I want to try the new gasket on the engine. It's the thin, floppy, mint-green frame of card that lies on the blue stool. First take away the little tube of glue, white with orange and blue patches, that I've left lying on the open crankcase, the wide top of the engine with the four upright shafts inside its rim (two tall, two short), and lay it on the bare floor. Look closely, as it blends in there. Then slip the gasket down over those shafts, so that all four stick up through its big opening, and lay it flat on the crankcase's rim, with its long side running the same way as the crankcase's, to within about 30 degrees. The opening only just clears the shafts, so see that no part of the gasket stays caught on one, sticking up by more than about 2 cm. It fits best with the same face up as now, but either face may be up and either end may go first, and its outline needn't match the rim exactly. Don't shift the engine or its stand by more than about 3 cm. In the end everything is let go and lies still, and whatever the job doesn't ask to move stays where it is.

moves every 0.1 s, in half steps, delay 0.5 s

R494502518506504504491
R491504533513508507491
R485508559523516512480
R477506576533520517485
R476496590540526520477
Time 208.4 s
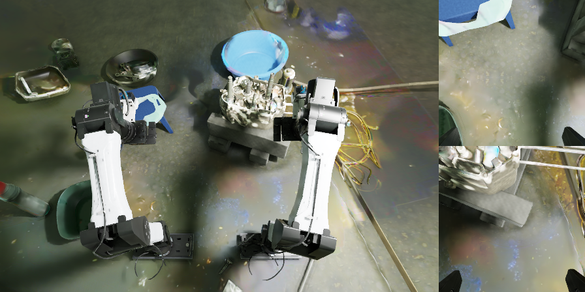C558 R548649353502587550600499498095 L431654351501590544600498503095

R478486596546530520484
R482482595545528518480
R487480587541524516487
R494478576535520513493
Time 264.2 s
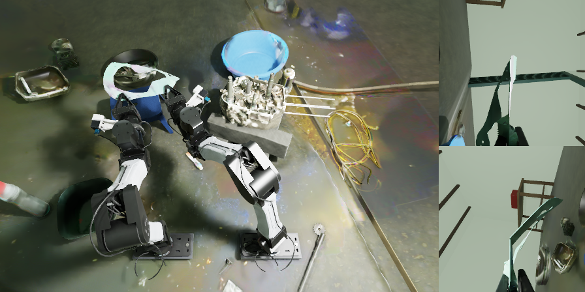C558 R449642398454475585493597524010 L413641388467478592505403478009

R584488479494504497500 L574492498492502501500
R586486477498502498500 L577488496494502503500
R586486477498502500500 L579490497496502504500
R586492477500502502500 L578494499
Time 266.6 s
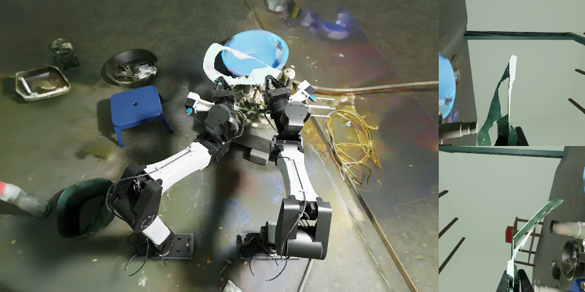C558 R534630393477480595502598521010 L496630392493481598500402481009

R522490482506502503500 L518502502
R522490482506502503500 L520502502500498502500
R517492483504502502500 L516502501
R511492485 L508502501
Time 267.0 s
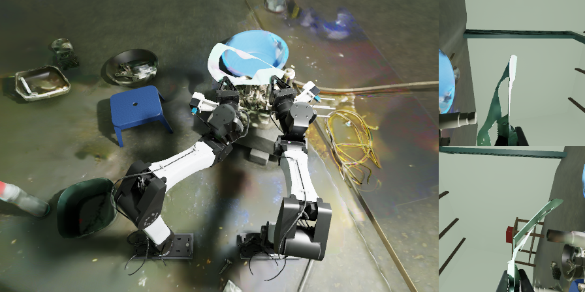C558 R537630393477480595501598521010 L499630392493481598500402481009

R505494486
R503494486
R503494486504502504500
R503492486504502504500
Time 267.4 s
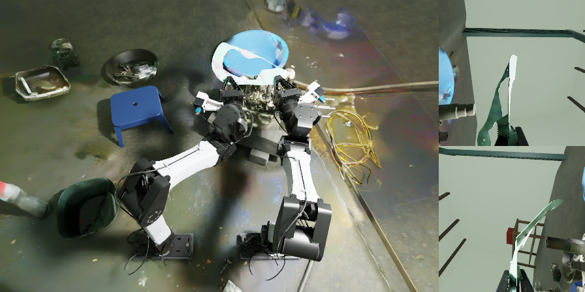C558 R540629392478479595501598522010 L502630392494481598499402481009

R503492486504502504500
R503492486
R503488488
R503488492
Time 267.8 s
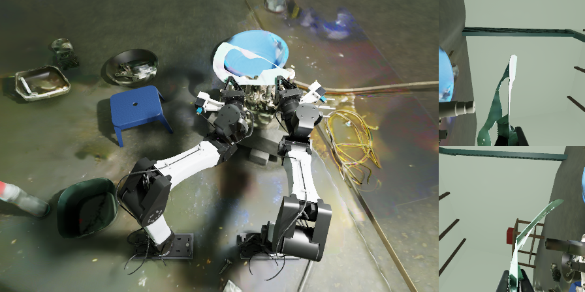C558 R540629392477479595501598522010 L503630392494480598500402480009

R502490496
R502496498
L500504502
hold
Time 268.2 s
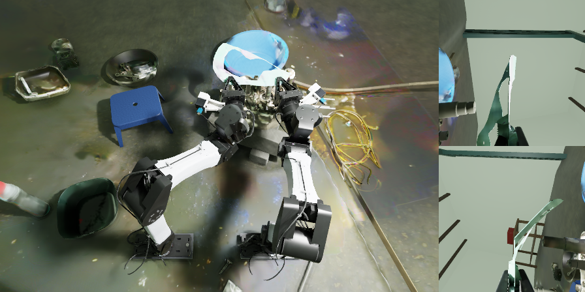C558 R541630391478479595500598522010 L503630392493481598501402481009

hold
hold
hold
R504510498 L504512500
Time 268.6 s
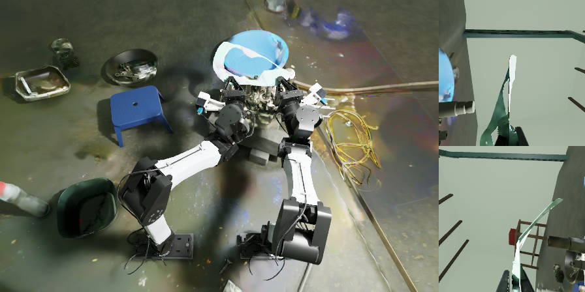C558 R541629390478477595500597523010 L503630392493481598500402481009

R508522499 L510524499
R508538499 L508540499
R504546500 L502552498
R496534502 L496544498
R494534505 L496540498
R493534507 L496536498
R493540509 L498542498
R493536511 L498540500
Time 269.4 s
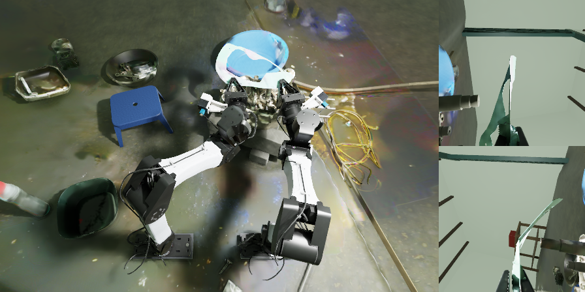C558 R543633389481477595500597524010 L505633392494480598500402480009

R493530509 L496534500
R493528507 L496530498
R493532509 L496534498
R493536511 L498538500
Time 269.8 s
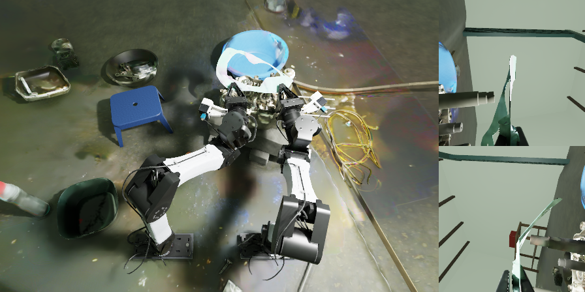C558 R543636389481476595500597525010 L505637391493480598499402480009

R493538511496496500500 L498540500
R493532509 L498534498
R493526509496496500500 L498530498
R493520509494496499500 L498528500496500504500
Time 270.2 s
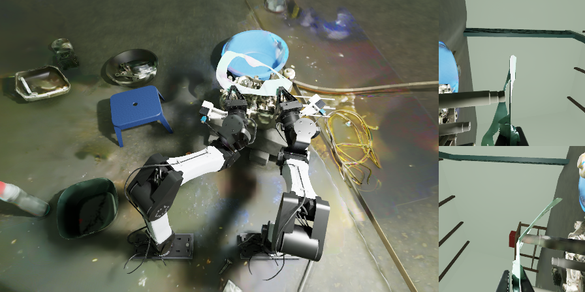C558 R543638388481475595500597525010 L505640391493480598499402480009

R493522509494496499500 L498528500494500503500
R493524509492496501500 L498528500494500505500
R493524509492496501500 L498524500494500505500
R493522509494496501500 L500518502
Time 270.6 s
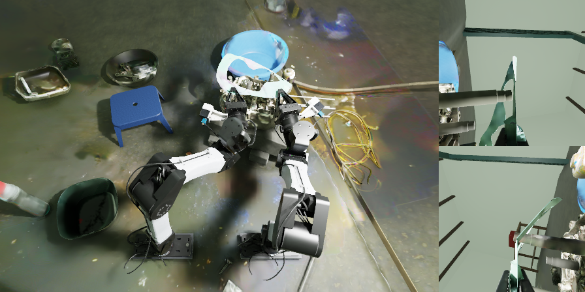C558 R543641389481475595500597526010 L505641391493479597498402479009

R495518508494498499500 L500508502
R498510504
hold
hold
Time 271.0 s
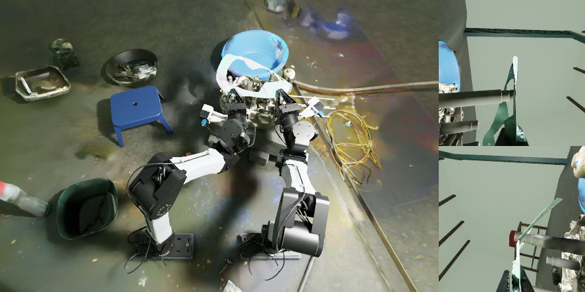C558 R543641389480475595500597526010 L505644391493480598500402480009

hold
hold
hold
R500496500
